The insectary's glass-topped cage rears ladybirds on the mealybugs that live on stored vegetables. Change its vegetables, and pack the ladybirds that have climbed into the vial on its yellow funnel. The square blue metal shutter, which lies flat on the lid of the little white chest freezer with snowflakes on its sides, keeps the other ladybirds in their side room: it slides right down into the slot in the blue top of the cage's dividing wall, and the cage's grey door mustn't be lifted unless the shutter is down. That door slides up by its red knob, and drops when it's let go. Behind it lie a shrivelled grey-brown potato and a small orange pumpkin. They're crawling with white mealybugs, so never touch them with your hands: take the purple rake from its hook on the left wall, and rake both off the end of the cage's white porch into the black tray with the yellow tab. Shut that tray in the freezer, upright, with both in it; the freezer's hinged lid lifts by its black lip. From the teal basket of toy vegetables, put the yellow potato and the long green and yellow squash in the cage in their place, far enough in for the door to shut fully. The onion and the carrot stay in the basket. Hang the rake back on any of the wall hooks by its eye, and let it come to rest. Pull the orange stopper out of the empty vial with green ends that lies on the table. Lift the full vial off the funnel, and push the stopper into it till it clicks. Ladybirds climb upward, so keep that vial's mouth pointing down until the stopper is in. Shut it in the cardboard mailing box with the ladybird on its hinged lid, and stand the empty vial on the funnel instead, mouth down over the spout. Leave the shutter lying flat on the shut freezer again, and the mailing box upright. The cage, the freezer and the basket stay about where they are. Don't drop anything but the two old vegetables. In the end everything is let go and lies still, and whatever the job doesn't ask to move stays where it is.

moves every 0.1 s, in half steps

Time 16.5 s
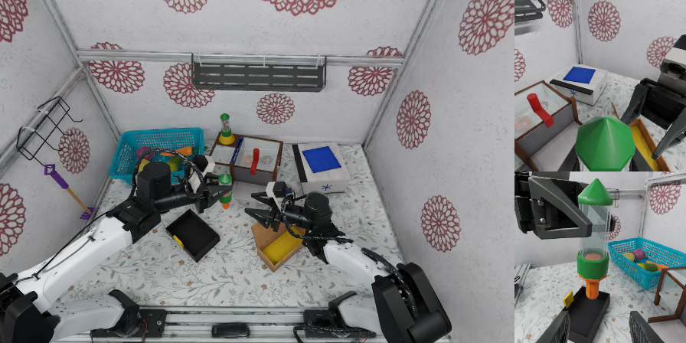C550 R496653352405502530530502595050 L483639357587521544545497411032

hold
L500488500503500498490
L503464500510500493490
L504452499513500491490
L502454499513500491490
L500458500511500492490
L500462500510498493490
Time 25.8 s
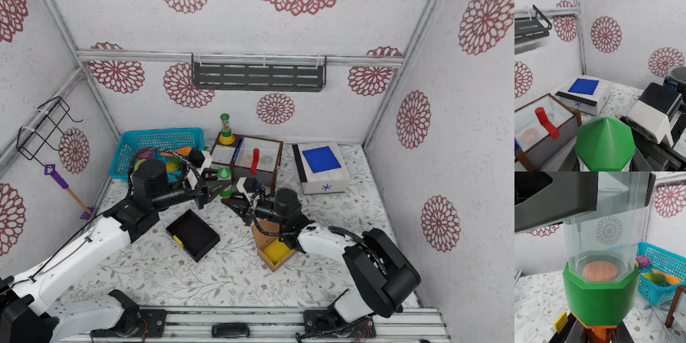C550 R478655357405500531531500595018 L483633358587515546547501412032

R500566500480500485490 L499432498521500485490
R500580500475500481490 L500420497525500483490
R500592497471500476490 L500406497531502481490
R500602497468500476490 L501394494532502480490
R502612496466498473490 L503382493535502477490
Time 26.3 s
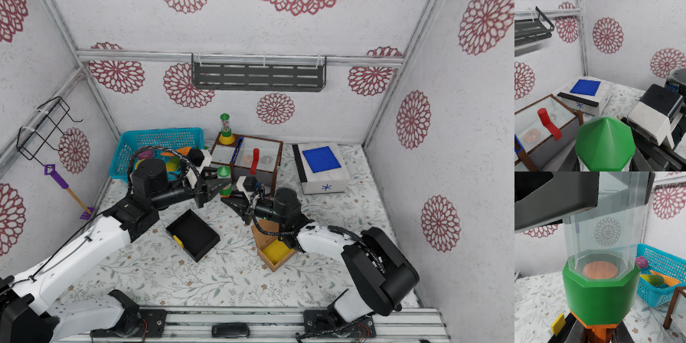C550 R477654358405499532532500595018 L483632359587515547548501412032

R503600493471498476490 L500388490528502480490
R503590490475498481490 L501394487520504486490
R504582488478496483490 L501402487516504488490
R505572487484496487490 L501424487510504493490
R506540484493496493490 L500484490496502501490
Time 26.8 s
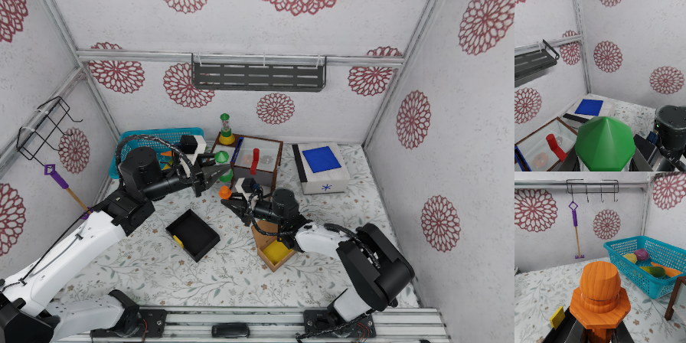C550 R477659359405503532532503595018 L484617359588505547547507412032

R504520485499496498490 L498518494486500508490
R505512487500496500490 L499524496484500509490
R505508487503496500490 L498522497486500508490
R505508487503496500490 L499522498486498508490
R505508487503496500490 L500524500486498508490
